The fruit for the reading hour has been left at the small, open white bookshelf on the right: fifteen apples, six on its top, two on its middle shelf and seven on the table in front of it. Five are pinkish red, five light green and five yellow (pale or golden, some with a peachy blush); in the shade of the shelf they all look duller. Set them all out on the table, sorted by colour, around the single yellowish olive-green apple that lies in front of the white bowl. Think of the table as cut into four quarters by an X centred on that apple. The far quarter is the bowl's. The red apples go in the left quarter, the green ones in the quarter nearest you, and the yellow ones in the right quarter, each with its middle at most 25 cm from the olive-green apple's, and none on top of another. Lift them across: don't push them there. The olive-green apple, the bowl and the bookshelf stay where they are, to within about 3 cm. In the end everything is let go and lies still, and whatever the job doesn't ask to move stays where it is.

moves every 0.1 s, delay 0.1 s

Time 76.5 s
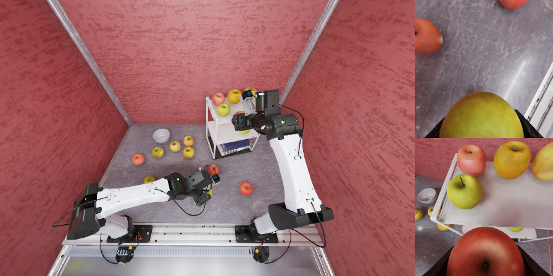C550 R540604363475560576595500532067 L502673304539589522549500413063

R478521493502502501490 L457493521501480498490
R479520492503502502490 L456494521501480499490
R479521492503502502490 L456495520501481499490
R479522492502502502490 L456495519501481500490
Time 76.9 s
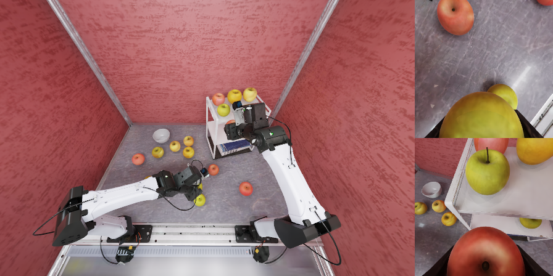C550 R532613358473561574594500535067 L489673310535589528563500423063

R478521493502502502490 L456496518501481500490
R478522493502502502490 L456496518501481500490
R479524492502502502490 L455497518501481500490
R480524492502502501490 L454496518501481500490
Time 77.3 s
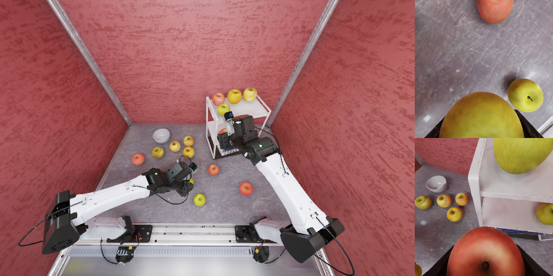C550 R524622353470561573593500538067 L477673316529590533576499435063

R480524492502503502490 L455495517501482500490
R480523493502503502490 L455495516501482500490
R481524493502503502490 L455495515501482501490
R481524493502503502490 L454496514501482501490
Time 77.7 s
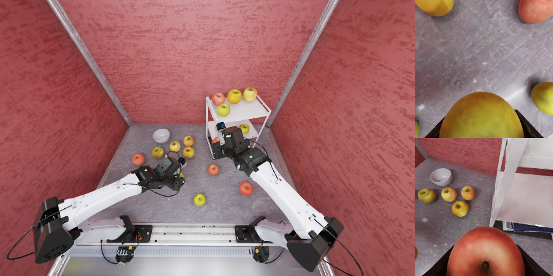C550 R516631348468561572591499541067 L464673321523590537586499449063

R482525493502503502490 L454496513501482501490
R482525493502503502490 L453496513501482501490
R482525493502503502490 L454496513501483501490
R482526494502503502490 L454496513500483501490
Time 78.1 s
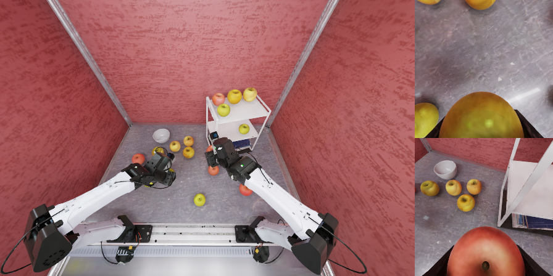C550 R510641343467562571590499543067 L451673326516590540594499465063

R482526494502503502490 L455496512500484501490
R483527495502503502490 L456497510500484501490
R483528495502503502490 L458496510500485501490
R483531496501504501490 L459497510500486501490
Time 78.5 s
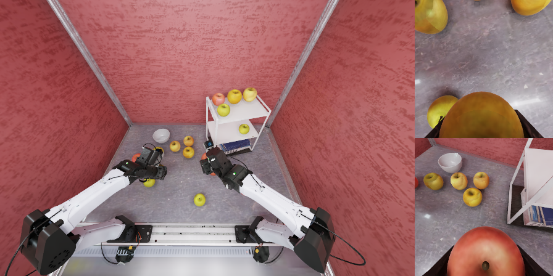C550 R504650339464561571589500545067 L437673332507591541599500483063

R483534497501504501490 L459497511500486500490
R484537498501504500490 L461499512500487500490
R485538498501504500490 L462502513500487500490
R486537499501503501490 L465505515500488500490
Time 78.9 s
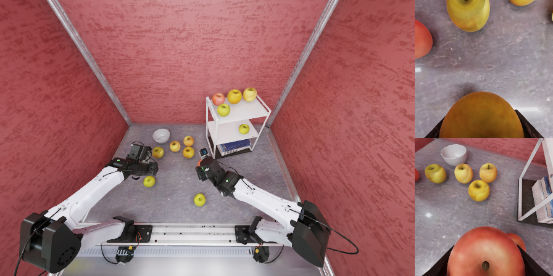C550 R498661336463561570589500547067 L423674335500591540600500500063

R486536500501503501490 L466506518501488500490
R488537501501504501490 L469510520502489500490
R488538502501504501490 L471514521503490500490
R490541503502504501490 L477519520504492500490
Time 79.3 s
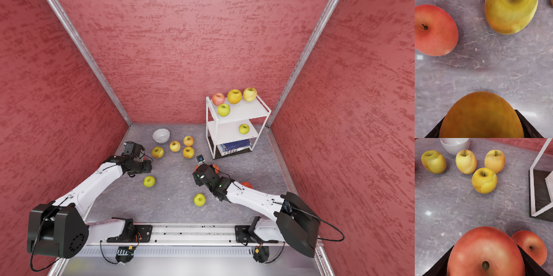C550 R494673334463562569588500548067 L412679339494593537599501514063

R492543504502504501490 L482525517504494500490
R494543506502504501490 L489530513503496500490
R495541508502504502490 L493531512504498500490
R496534508503504502490 L495526512505499500490
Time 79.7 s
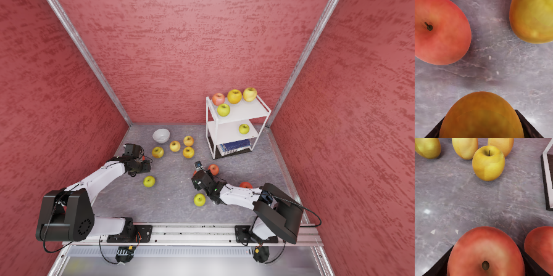C550 R492687334464563569588499548067 L407688342491593535598501520063

R498528508503504502490 L496521511505499500490
R499521507503504502490 L496513511505499500490
R500518506502504502490 L496510510505499500490
R502513505501504501526 L496504507504499500517
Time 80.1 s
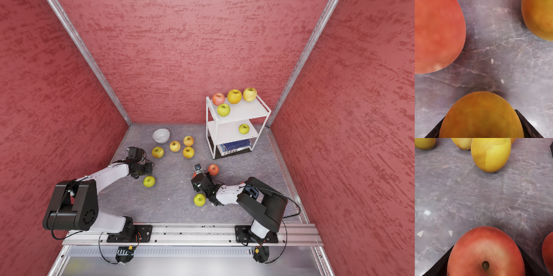C550 R490695335462561570588500547067 L407696344491593536598501521063

R505513502500503499526 L497502504503499500517
R507513500499503497522 L497499503502499500516
R508516498498503496500 L497500500
R510519497497503495500 L497501498
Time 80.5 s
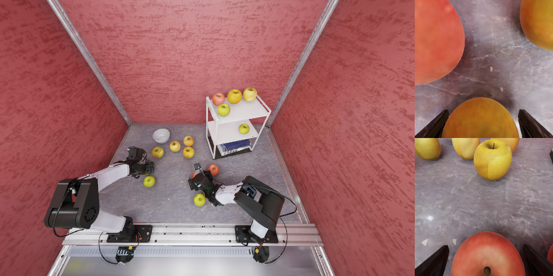C550 R488694336460557572588503547091 L407697346491592539598500521079

R511519498497503494500 L497501497
R511520498496503494500 L497501497
R513514493496503494500 L499495495
R514507489496503494500 L500489492
R518493480496503494500 L502475486
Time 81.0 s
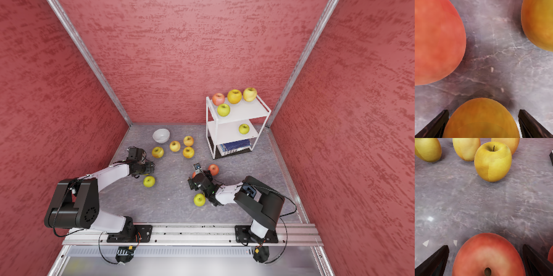C550 R488693336459556572588503547091 L407697345491592539598500521079

R520479473497503494500 L504461482
R522472468496503494500 L505451480
R525475468495504492500 L506450478
R526491473493505490500 L505462476
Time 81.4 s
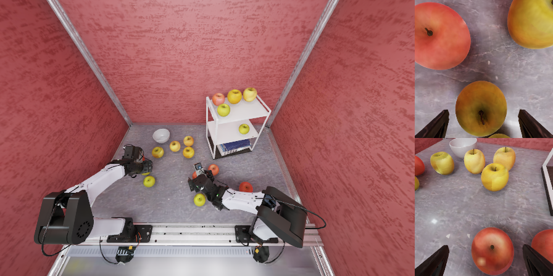C550 R490679330456553573587506549091 L408686343492590542598500520079

R524501478493505489500 L503474476496498500500
R519511487494505489500 L500488480495498501500
R514512493495505490500 L498494486496497501500
R510512498496504492500 L498495491498497501500
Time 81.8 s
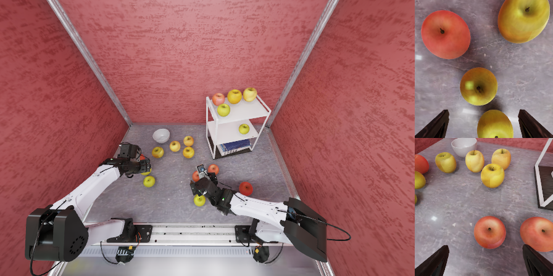C550 R494674324458556571588504548091 L409678338493591541598499519079

R508509499497504494500 L498494495
R506508499498503495500 L498493497
R506508500498503495500 L498493497
R506507500498503496500 L497493498
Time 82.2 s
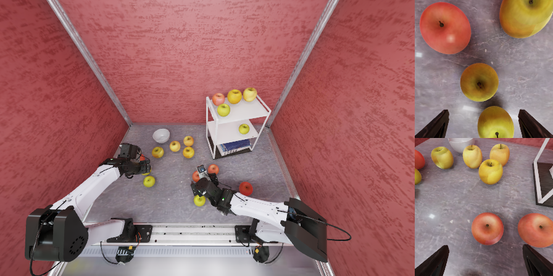C550 R495675323460558571588503547091 L409678337492592539598500520079

R505507500498503496500 L497493498
R505507500498503496500 L497493498
R505507500498503496500 L497493498
R505507500498503496500 L497493498
R505507500498503496500 L498493498
R505506500499503496500 L499494499
R503506500499502497500 L500497499
R502505500499501497500
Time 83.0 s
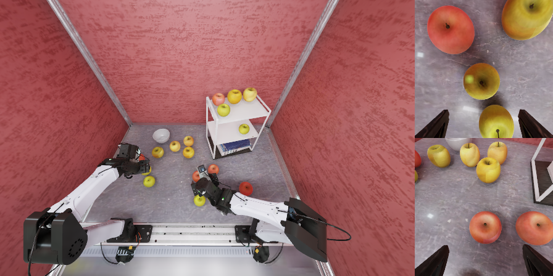C550 R496675323462559571589502546091 L409677337491591540598500522079

R501504500
R501504500
R500503500
R501504500
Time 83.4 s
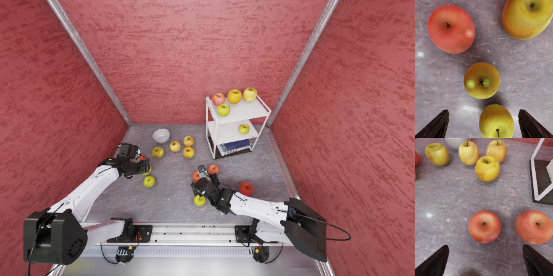C550 R496676323463560571589501545091 L409677337491591539598500522079

R501504500
R500503500
R500504500
R500504500
R500503500
R500503500
R500503500
R507499504502501500494 L507500496500504500500
R515496509503502500494 L514499492500508500500
R526490515505503501500 L524499485501514500500
R534487519507503502500 L530501479500518500500
R536486518508501501500 L535506474498521501500
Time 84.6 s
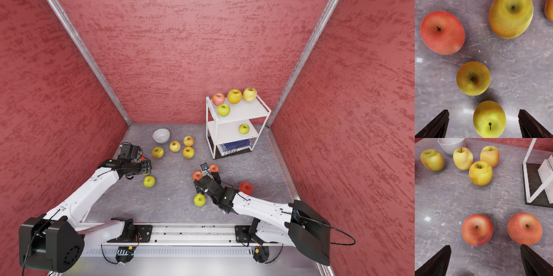C550 R501673327465557574591501541086 L414674335494590544599500514079

R534487517508499501500 L537508473497522501500
R532487517508498501500 L537509472497522501500
R530487517508497501500 L535509472497522500500
R529487516508496501500 L535507472497522500500
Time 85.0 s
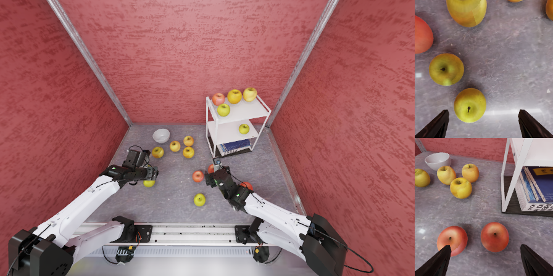C550 R514667334469549581594502535086 L426672329503589546600501492079

R528487516508496500500 L535507473498522500500
R527486516508496500500 L535508473497522500500
R526486516508495500500 L534509472497521501500
R526487515508495501500 L534508473498521501500
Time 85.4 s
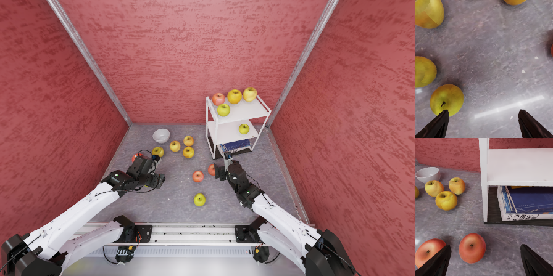C550 R526661341471542586595501531086 L438671322514588545595500470079

R525486515509495501500 L535508473498521501500
R524486515509495501500 L533507474498521501500
R523484516510495501500 L533507475499521501500
R523483516510495501500 L533506476499521501500
